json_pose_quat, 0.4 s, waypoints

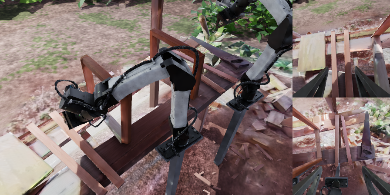R 273 -273 312, 46 1 -89, 2 -100 0, 94. L 253 576 168, 67 28 -69, 16 -96 -23, 62. Camera -363 667 814, 59 -42 -69, -58 -82 0
{"right": {"position": [0.273, -0.273, 0.312], "rotation": [0.001, -0.971, -0.011, -0.239], "gripper": 0.094}, "left": {"position": [0.253, 0.576, 0.168], "rotation": [0.137, -0.918, -0.034, -0.371], "gripper": 0.062}}

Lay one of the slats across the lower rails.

{"left": {"position": [0.247, 0.575, 0.092], "rotation": [0.061, -0.912, -0.070, -0.400], "gripper": 0.063}}
